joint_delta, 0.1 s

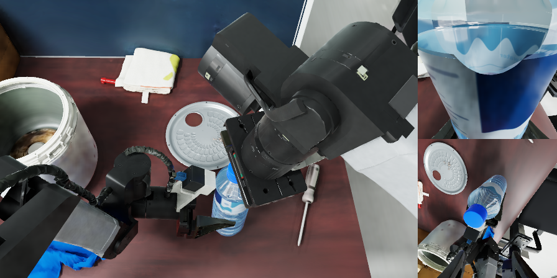R joints 46 89 107 -93 0 117, 201 -47 280, 18 19 -97, -92 -30 -23, 52. L joints -30 105 26 62 58 12, 231 -37 94, 1 -99 -15, -100 -2 4, 62. Camera -5 2 700, 53 -1 -85, 0 -100 1

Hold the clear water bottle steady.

R500500500500500500499 L531486552487357443483
